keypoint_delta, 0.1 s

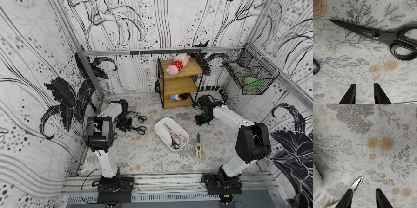R 282 761 474, -2 97 24, 93 -7 37, 37. L -224 803 437, 10 99 -14, 99 -9 4, 25. Camera 874, -2 76 65, 100 3 0

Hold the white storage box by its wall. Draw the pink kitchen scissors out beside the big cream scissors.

R464501484505501500495501501 L545482500504499514514502514
